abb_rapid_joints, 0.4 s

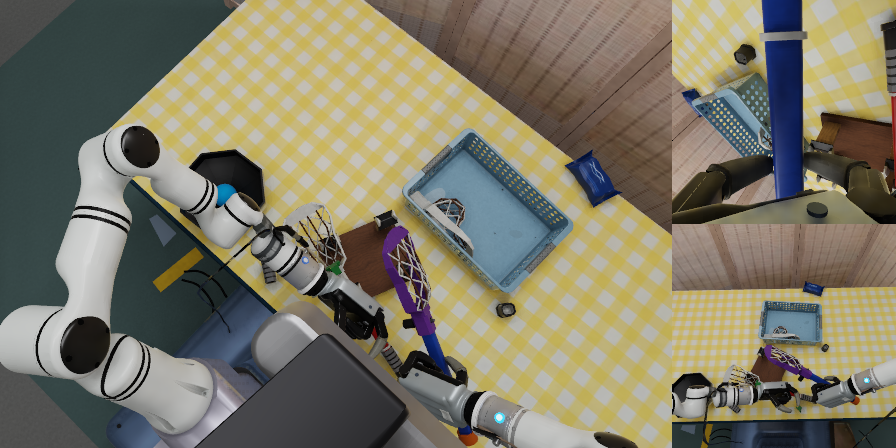R joints 97 -56 -48 -85 -135 80 -42, 312 -162 207, 64 13 -76, -67 58 -47, 21, tips -10 80 127, -9 125 135, -15 89 80, -33 88 75, -52 93 72. L joints -57 -82 -14 -92 -45 -30 57, 228 -55 211, -69 -68 24, 53 -70 -48, 28, tips -7 75 129, -5 127 137, 5 90 80, 22 91 75, 41 97 72. Camera 210 -18 1110, 17 16 -97, 67 -74 0
T_ROB_R: MoveAbsJ [96.8,-55.9,-48.0,-85.0,-134.8,80.0,-41.7], vmax, fine, tool0;
T_ROB_R: g_MoveTo 21.0;
T_ROB_R: Set_thumb [-10.3,79.7,126.7];
T_ROB_R: Set_index [-8.8,125.1,134.6];
T_ROB_R: Set_middle [-15.5,88.7,80.4];
T_ROB_R: Set_ring [-33.3,87.9,75.4];
T_ROB_R: Set_little [-52.4,93.3,72.2];
T_ROB_L: MoveAbsJ [-57.5,-81.8,-13.7,-92.1,-45.2,-30.0,56.9], vmax, fine, tool0;
T_ROB_L: g_MoveTo 28.5;
T_ROB_L: Set_thumb [-6.8,74.9,128.9];
T_ROB_L: Set_index [-4.9,127.4,136.6];
T_ROB_L: Set_middle [4.6,90.3,80.0];
T_ROB_L: Set_ring [22.4,91.2,75.2];
T_ROB_L: Set_little [41.0,97.3,72.3];

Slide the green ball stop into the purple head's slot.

T_ROB_R: MoveAbsJ [99.9,-51.2,-50.8,-95.3,-127.0,71.0,-35.6], vmax, fine, tool0;
T_ROB_R: g_MoveTo 0.0;
T_ROB_R: Set_index [-8.7,124.5,134.4];
T_ROB_R: Set_ring [-33.3,87.9,75.3];
T_ROB_L: MoveAbsJ [-57.8,-87.3,-16.4,-83.5,-35.7,-37.2,64.7], vmax, fine, tool0;
T_ROB_L: g_MoveTo 34.5;
T_ROB_L: Set_thumb [-6.8,75.7,128.7];
T_ROB_L: Set_index [-4.8,126.6,136.4];
